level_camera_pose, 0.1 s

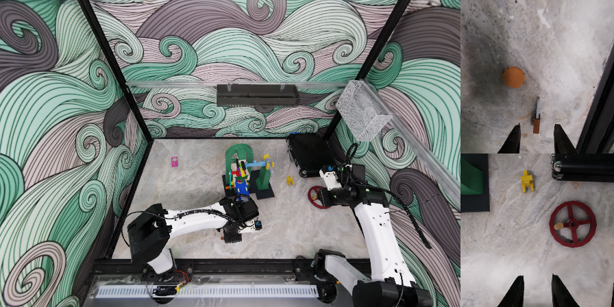R 377 697 362, -6 89 46, 99 0 14, 29. L 13 821 251, 6 100 4, 9 3 -100, 34. Camera 887, 0 76 64, 100 0 0
R594674340494589546599500514029 L503705313506600504509503400034

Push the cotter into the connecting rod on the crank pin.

R594674340494589546599500514030 L501707312502600501506501400034
